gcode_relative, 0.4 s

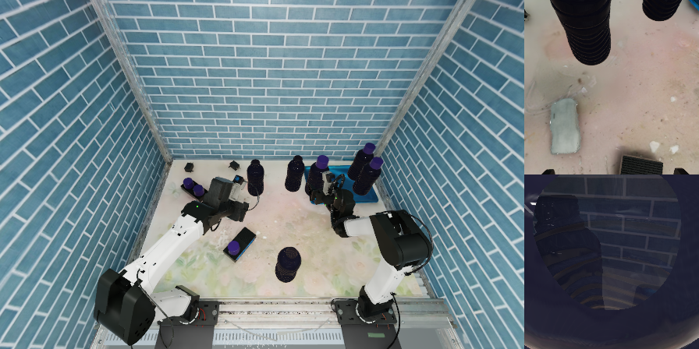R 465 -189 144, 94 30 -13, 31 -95 1, 74. L 321 145 194, 60 -33 -73, -46 -89 2, 72. Camera -115 70 882, 65 -2 -76, -1 -100 2

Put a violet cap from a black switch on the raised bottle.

T1 G91 G1 X43.3 Y-40.9 Z-2.0 A0.0 B0.2 C-12.9 S34.0
T2 G91 G1 X3.0 Y22.0 Z-32.0 A-0.6 B-0.7 C1.6 S72.3
